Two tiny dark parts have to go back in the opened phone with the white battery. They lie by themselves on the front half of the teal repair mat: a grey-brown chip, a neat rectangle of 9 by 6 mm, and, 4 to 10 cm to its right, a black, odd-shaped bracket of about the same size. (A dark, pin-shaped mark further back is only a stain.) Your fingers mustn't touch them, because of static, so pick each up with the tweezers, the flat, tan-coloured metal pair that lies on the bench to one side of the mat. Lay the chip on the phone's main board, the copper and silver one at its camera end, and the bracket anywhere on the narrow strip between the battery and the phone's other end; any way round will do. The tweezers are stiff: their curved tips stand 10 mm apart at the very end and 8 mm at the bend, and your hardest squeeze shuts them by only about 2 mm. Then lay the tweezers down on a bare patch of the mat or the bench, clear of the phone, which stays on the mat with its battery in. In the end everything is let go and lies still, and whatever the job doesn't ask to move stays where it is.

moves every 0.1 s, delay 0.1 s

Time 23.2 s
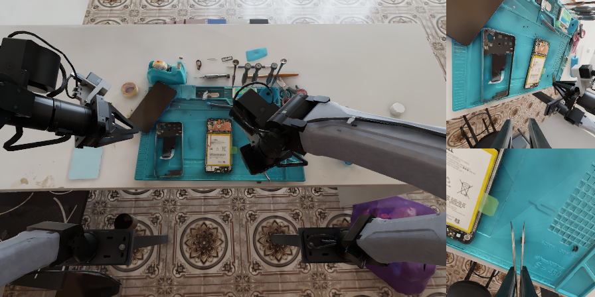C570 R526641289495600506591502542007 L455615298563576514574436520020

R514507490498498496500
R514506490498498496500
R514506490498498496500
R514505490498498496500
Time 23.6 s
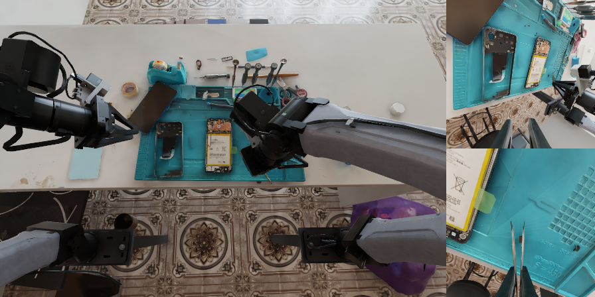C570 R527642288495600506591502542007 L455615298563577513574436520020

R514505490498498496500
R514505490498498496500
R511502492498499496500
R508500495
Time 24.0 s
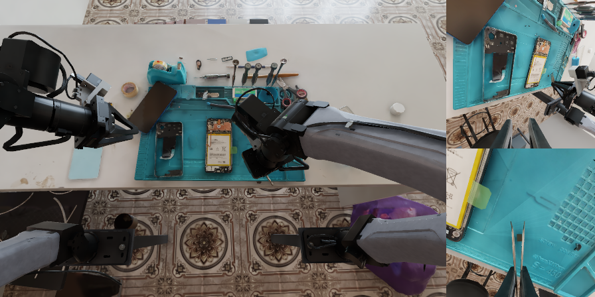C570 R528643287496600505590501543007 L455615298563577513574436521020

R506499496
R505500496
R504500496
R503501497
